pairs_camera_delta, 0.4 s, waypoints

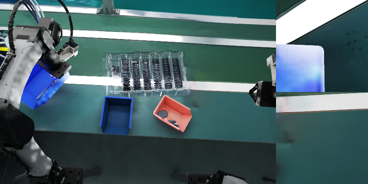R 362 3 549, 3 -6 100, 100 8 -2, 38. L -307 -71 732, -10 33 94, 83 55 -11, 2. Camera 803, 0 -38 -93

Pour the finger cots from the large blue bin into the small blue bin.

R: position x=-1 y=-1 z=-1 rotation rx=+0.0 ry=-0.1 rz=+0.2 grip=+1 | L: position x=+37 y=+12 z=-8 rotation rx=+0.3 ry=+0.6 rz=+1.2 grip=-2
